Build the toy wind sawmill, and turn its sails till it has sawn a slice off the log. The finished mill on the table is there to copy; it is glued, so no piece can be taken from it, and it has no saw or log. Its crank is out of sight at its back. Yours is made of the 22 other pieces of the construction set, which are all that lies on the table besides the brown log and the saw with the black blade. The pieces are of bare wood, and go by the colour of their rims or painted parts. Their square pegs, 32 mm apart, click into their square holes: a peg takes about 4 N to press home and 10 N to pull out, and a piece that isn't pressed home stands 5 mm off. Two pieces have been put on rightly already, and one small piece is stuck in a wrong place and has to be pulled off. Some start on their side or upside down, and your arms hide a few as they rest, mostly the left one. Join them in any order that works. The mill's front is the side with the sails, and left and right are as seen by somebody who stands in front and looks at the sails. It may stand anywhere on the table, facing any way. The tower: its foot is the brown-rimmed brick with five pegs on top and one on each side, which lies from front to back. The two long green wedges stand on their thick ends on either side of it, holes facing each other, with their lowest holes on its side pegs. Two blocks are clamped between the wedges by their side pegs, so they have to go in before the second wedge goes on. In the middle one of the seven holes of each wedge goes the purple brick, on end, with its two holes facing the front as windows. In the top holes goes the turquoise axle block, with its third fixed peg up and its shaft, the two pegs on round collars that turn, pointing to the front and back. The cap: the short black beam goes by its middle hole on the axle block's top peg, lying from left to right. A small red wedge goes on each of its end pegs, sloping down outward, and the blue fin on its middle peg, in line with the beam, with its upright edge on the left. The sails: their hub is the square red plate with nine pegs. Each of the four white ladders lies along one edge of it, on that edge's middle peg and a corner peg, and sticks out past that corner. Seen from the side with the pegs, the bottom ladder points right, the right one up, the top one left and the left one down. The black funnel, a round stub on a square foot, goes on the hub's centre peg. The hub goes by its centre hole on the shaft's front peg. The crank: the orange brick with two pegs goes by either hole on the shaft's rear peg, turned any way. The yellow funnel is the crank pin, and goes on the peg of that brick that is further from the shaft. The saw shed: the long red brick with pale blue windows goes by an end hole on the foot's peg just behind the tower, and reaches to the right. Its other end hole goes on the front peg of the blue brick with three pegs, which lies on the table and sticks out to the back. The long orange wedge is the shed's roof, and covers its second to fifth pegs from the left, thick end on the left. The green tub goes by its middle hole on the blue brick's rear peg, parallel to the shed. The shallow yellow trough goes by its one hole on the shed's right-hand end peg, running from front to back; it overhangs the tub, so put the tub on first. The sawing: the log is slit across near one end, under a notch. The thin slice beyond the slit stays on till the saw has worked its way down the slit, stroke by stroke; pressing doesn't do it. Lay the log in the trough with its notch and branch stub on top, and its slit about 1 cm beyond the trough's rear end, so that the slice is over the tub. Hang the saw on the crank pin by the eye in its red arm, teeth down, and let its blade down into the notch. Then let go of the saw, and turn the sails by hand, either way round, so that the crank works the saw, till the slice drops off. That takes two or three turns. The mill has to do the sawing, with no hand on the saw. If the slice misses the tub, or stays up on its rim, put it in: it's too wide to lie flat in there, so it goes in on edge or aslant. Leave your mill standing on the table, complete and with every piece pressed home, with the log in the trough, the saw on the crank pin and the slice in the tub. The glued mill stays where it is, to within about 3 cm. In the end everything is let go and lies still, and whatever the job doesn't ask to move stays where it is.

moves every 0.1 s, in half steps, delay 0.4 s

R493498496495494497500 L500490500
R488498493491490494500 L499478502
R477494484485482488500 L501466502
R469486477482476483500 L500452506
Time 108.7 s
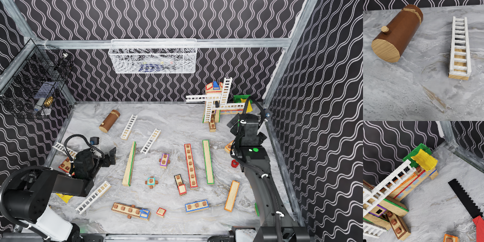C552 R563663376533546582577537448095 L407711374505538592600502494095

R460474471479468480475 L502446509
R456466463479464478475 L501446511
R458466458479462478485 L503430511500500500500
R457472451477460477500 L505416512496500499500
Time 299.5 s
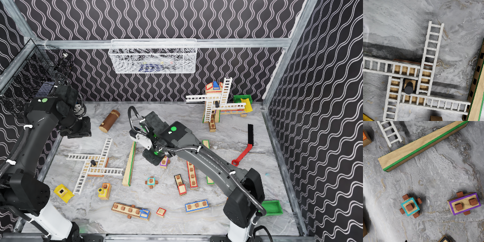C552 R469674343459588523550501586033 L402672367500597526599496513033

R595490494496532493500 L561544520491510502500
R576490495498526493500 L551536518494508500500
R575488491500526494500 L552540516493508502500
R576492487497528495500 L553540512493506502500
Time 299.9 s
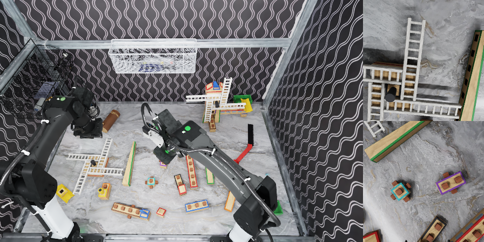C552 R479670343463589527560501580033 L410679370502598519600497508033

R593496484496532493500 L563550511491508504500
R573494489497528495500 L551540510493508502500
R564494486499524496500 L550542507493508504500
R560500483497524495500 L550540505493508504500
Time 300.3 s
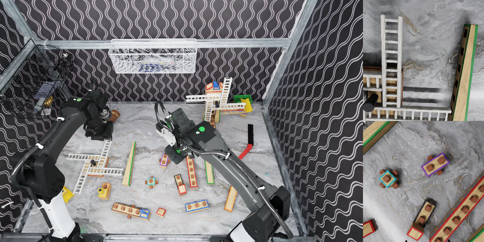C552 R490668342467589530569501572033 L418686372502599513600498503033

R569504483496526493500 L555548502491508504500
R555502488498522493500 L545538502493506504500
R544500489500518494500 L539536500495506505500
R538504489499516496500 L533528501497504503500
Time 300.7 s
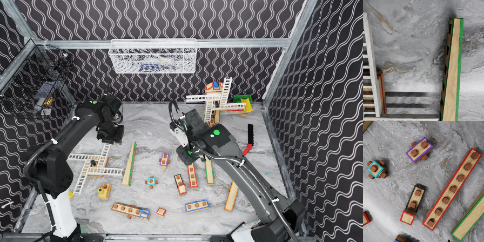C552 R501666340471590534577501564033 L427694372501600507600499498033

R538506489497516495500 L531530500497504503500
R537504491497516495500 L530532498495504505500
R529502493499512496500 L522528496495504505500
R522504496499510496500 L513526497495502503500
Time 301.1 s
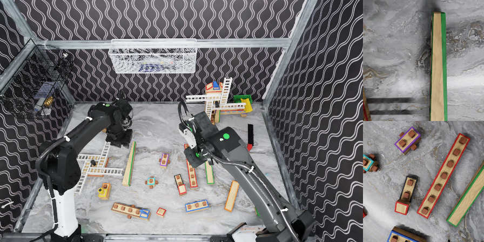C552 R507665339474590535582501558033 L433701371500600503600500494033

R515506498499508496500 L506522500
R512504501499508496500 L504524499
R512506501499506496500 L503530495
R512506501499506496500 L502532494
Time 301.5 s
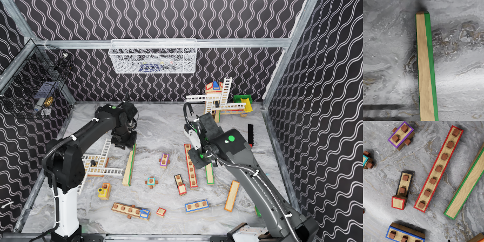C552 R511665337476590535584501554033 L437705371499600501600501492033

R510504501499506496500 L502532494
R508502500 L503524495
R504500501 L502520494
L502516494
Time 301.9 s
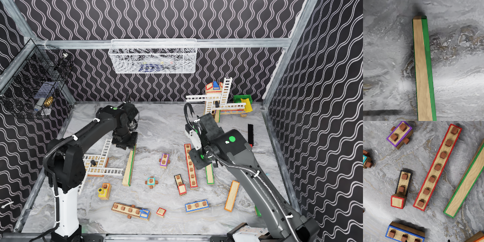C552 R511665337477591536585501553033 L438706371500600502600500492033

L502514492495500505500
L500514492495500505500
L500514492495500505500
L502510492
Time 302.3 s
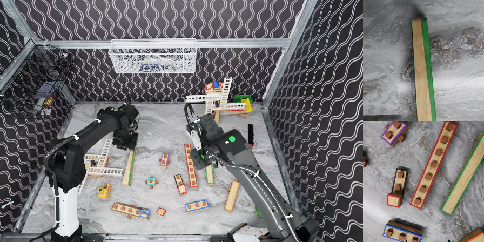C552 R513666337480591536586499550033 L438709372500600502600500492033

L502506494
hold
hold
hold
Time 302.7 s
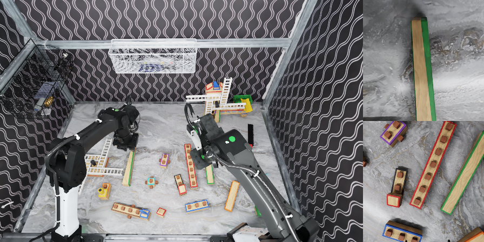C552 R513666337480591536586499550033 L438710371500600501600501492033

hold
L499512498501500498500
L500524494
L499536489
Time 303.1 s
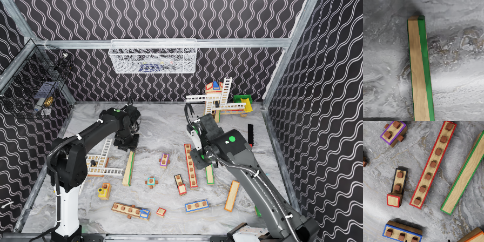C552 R513666337480591536586499550033 L438710371498600501600502492033

L502536492
L504522501507500496500
L508514508509500496500
L510508511509500496500
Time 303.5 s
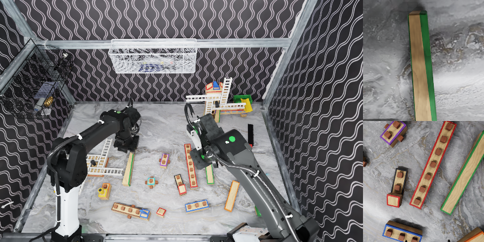C552 R513666337480591536586499550033 L438713370497600499600502492033

L510508511509500496500
L506506508507500496500
L504508507505500497500
L504508507
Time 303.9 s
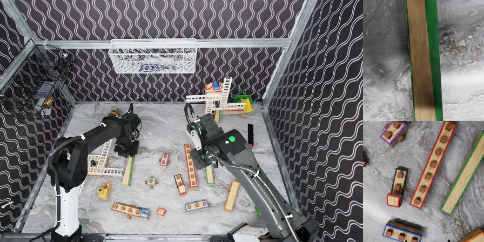C552 R513666337480591536586499550033 L437719368497600498600503492033

L502508507
L501510502
L501510502
L501508502
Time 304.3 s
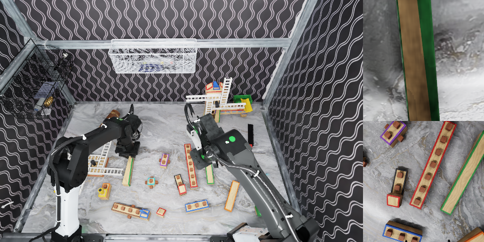C552 R513666337480591536586499550033 L437721368497600499600503492033

L501506502
L501504502
L501504502
hold
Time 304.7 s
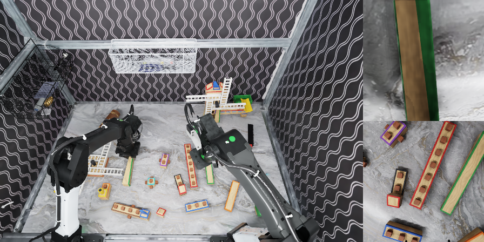C552 R513666337480591536586499550033 L437722368498600500600502492033

hold
hold
L500502500500500500467
L500502500500500500467
L500500500500500500479
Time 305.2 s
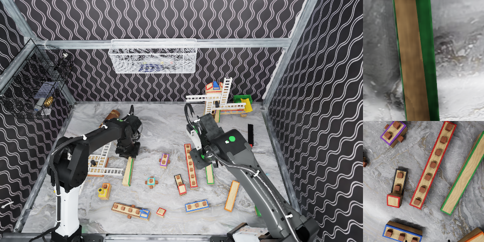C552 R513666337480591536586499550033 L437723368498600500600502492033

L500500500500502500479
L500500500500502500479
hold
hold
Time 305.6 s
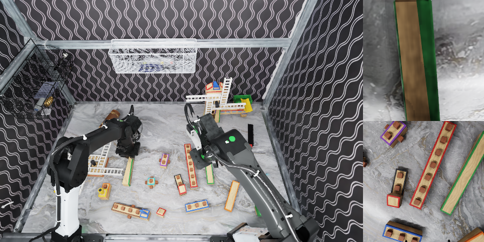C552 R513666337480591536587499550033 L437723368498600500600502492022

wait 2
R489510518506506502500
R480520536510514501500
R466534557517524505525
R454548571521530506525
R460542564519530505514
R457534569526534511500
R454532572531540515500
R462528558525534513500
R457530559526536517500
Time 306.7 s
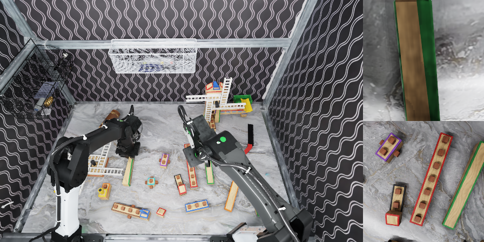C552 R509669342482589541589498545057 L437723368498600500600502492022

R453530560532540521500
R448536556535544526500
R442536553535546530500
R448530548536546535500
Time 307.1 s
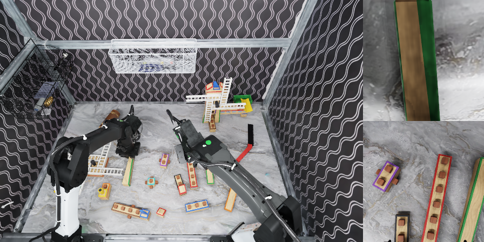C552 R501676352485583553595497530057 L438723368498600500600502491022

R451522543540546538500
R456518534539546541500
R460514526538544543500
R466512520535542547500
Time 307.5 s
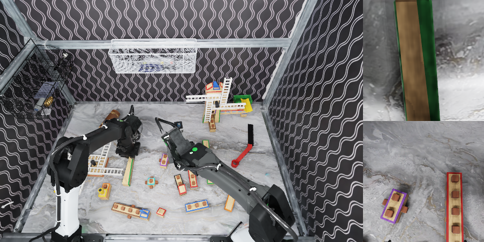C552 R492683358488575565599503515057 L438723368498600500600502491022

R470512513535542547500
R476510506535540549500
R477510500532540550500
R485510494532538552500
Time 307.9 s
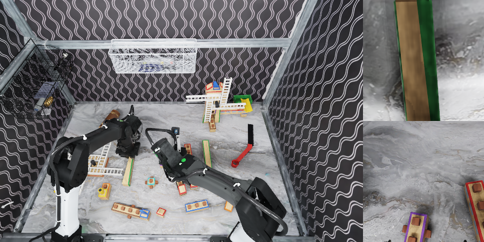C552 R484688361489563577598518499057 L438723368498600500600502491022

R490506491531538554500
R498506483529536553500
R501506480529534555500
R508504477527534555500
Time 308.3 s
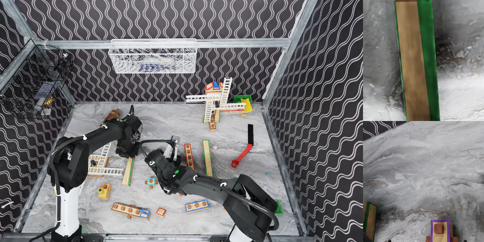C552 R479691360490550586592538489057 L438723368498600500600502491022

R511504474525532554500
R515502475523530552500
R519502476520526549500
R521504491517522538500
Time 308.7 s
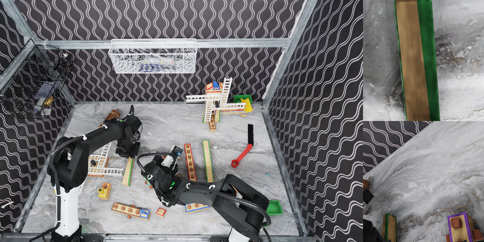C552 R477693357491538592579559483057 L438723368498600500600502491022

R521504506513518528500
R518502509509514519500 L503490497
R517504505506510510500 L505478495
R519504499505508505500 L508462492
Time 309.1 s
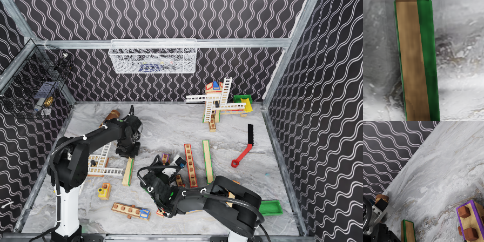C552 R476694353493529596564575482057 L438723368498600500600502491022

R521508499504508501500 L513444491501498498490
R521510497502508501500 L514436502502488492490
R521514497501506498500 L514430516504476486490
R517512498501506498500 L515428531506464479490
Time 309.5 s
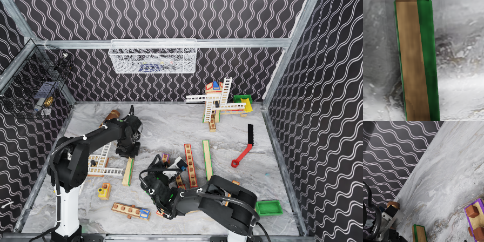C552 R476694354494524597553583483057 L438723368498600500600502491022

R511508499 L515430537505454472490
R506502502 L509434542502448469490
L508438541501446467490
L509438542499446467490
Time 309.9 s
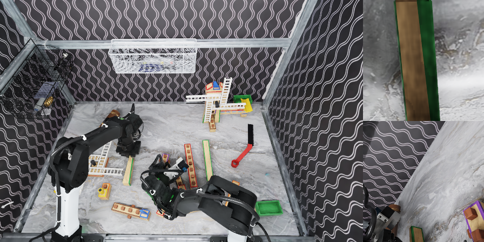C552 R477694353495523597552584483057 L439720368497600499600503492022

L510446540497446464490
L510448540495448464490
L508450541493448463490
L507448543491448463490
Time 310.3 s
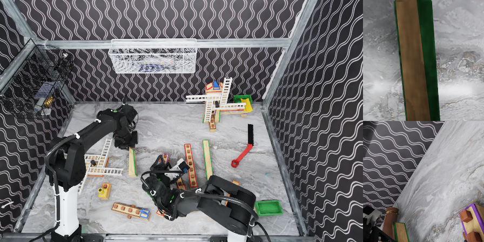C552 R479695353497522597552583482057 L439712375509600504598491516022

L505446543491448463490
L506444541490450460490
L506442539490450460490
L511442536488452460490
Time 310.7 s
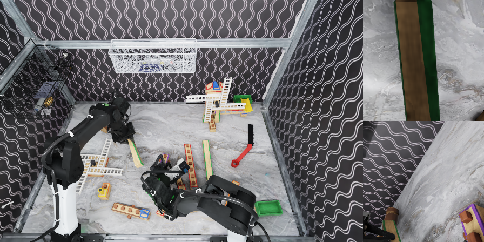C552 R479695353498522597552584482057 L438706381520598507591479536022

L515444531486452459490
L525448523482454458490
L535452516478454457490
L558460501470458459490
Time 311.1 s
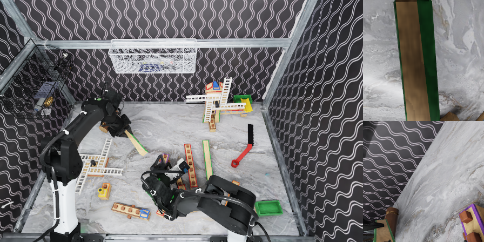C552 R479695353498522597552584482057 L437701388531595510576469557022

L576468487465462462490
L586482471465470470490
L597492456465480476490
L599500446465486482490
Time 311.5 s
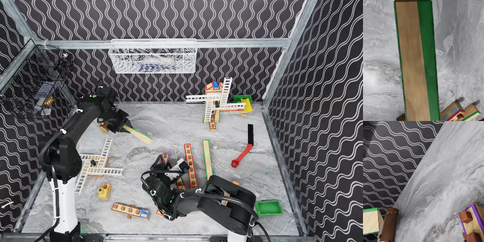C552 R479695353498522597552584482057 L438696392543589512554464576022

L569500458471490484490
L558508453472492490490
L558516447473494493490
L562520440472496497490
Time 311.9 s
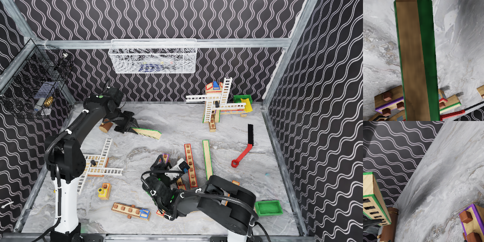C552 R479695353498522597552584482057 L447695390549587507541470586022

L553510450476498496490
L549502457483498495490
L537504462484498498490
L533506463484496498490
